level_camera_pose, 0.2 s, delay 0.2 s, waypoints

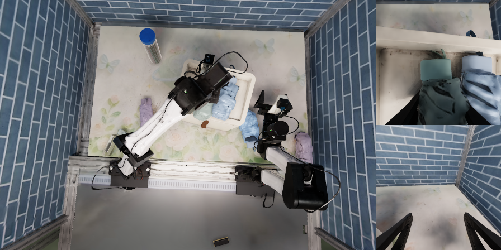R 369 779 219, 20 9 98, 98 -5 -19, 92. L 70 660 208, 25 90 37, 96 -18 -21, 52. Camera 926, -1 99 11, 100 1 0
R592695305520509598598495481092 L518665302525590537596482479052

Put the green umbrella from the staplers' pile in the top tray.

L522665302529589536595479477012
